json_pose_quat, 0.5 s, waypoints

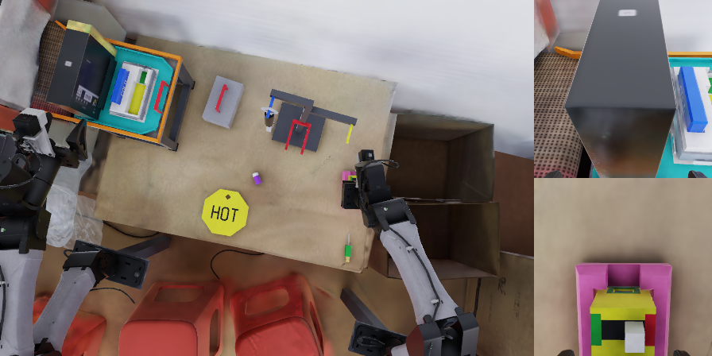R 385 -193 45, 25 7 -97, 26 -96 0, 54. L 331 485 259, 91 11 -39, 10 -99 -4, 69. Camera 290 26 1010, 6 2 -100, 28 -96 0
{"right": {"position": [0.385, -0.193, 0.045], "rotation": [0.019, -0.983, -0.131, -0.127], "gripper": 0.054}, "left": {"position": [0.331, 0.485, 0.259], "rotation": [0.045, -0.834, -0.031, -0.550], "gripper": 0.069}}

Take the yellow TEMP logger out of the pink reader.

{"right": {"position": [0.391, -0.192, 0.044], "rotation": [0.024, -0.982, -0.128, -0.137]}, "left": {"position": [0.331, 0.485, 0.260], "rotation": [0.048, -0.834, -0.032, -0.549], "gripper": 0.070}}
